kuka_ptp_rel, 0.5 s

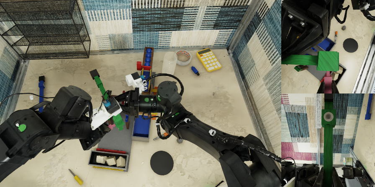R joints 31 94 53 43 -54 91, 304 38 267, 8 100 1, 0 1 -100, 14. L joints -45 78 85 -65 10 16, 218 56 265, 24 -49 -83, -89 -45 1, 11. Camera 19 -46 827, 49 -2 -87, -5 -100 -1

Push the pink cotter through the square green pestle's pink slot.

R: PTP_REL {A1 0.27, A2 -0.35, A3 0.21, A4 -0.64, A5 -0.15, A6 0.02}
R: GRIP(0.0)
L: PTP_REL {A1 0.66, A2 0.47, A3 -0.67, A4 1.13, A5 0.50, A6 0.58}
L: GRIP(0.0)
